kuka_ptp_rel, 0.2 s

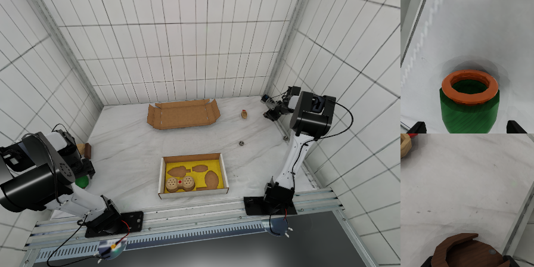R joints -22 122 87 -19 -23 -63, 500 -492 54, 66 10 -75, 54 -75 38, 55. L joints 34 86 50 -52 -15 1, 176 476 47, -12 24 -96, 53 -81 -27, 66. Camera -164 -1 675, 66 -7 -75, -11 -99 0

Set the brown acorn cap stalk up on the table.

R: PTP_REL {A1 3.36, A2 -0.65, A3 3.37, A4 -10.04, A5 8.55, A6 -7.30}
R: GRIP(43.9)
L: PTP_REL {A1 0.69, A2 1.19, A3 -1.07, A4 2.32, A5 0.30, A6 0.61}
L: GRIP(66.5)
